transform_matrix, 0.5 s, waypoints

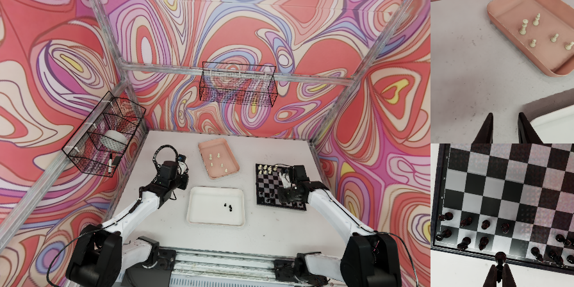R 285 -262 94, 33 5 -94, 13 -99 -1, 7. L 336 218 134, 73 -19 -66, -25 -97 0, 22. Camera -93 53 882, 65 3 -76, 7 -100 3
right matrix: 0.935 0.134 0.328 0.285 0.125 -0.991 0.049 -0.262 0.332 -0.005 -0.943 0.094; gripper: 0.007
left matrix: 0.639 -0.249 0.727 0.336 -0.161 -0.969 -0.189 0.218 0.752 0.004 -0.659 0.134; gripper: 0.022

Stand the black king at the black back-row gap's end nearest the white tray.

right matrix: 0.937 0.142 0.318 0.288 0.133 -0.990 0.051 -0.262 0.322 -0.005 -0.947 0.071; gripper: 0.003
left matrix: 0.639 -0.249 0.728 0.336 -0.161 -0.968 -0.190 0.218 0.752 0.004 -0.659 0.134; gripper: 0.023
